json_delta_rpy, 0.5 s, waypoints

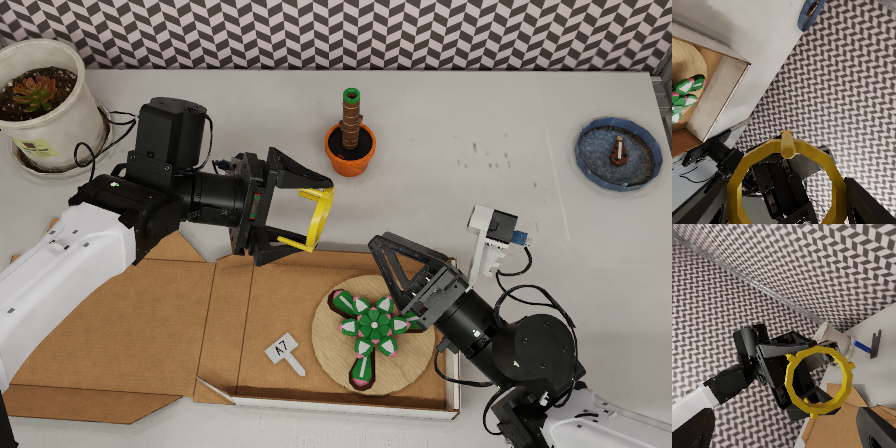R 287 -56 244, 66 73 21, 46 -17 -87, 93. L 343 26 213, 5 -94 -35, 56 -26 79, 76. Camera -1 -5 851, 46 1 -89, 1 -100 0

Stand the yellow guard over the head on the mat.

{"right": {"grip": 1.00}, "left": {"position": {"x": -4.0, "y": -10.8, "z": 39.3}, "rotation": {"roll": -6.6, "pitch": -4.3, "yaw": 0.1}, "grip": 0.64}}
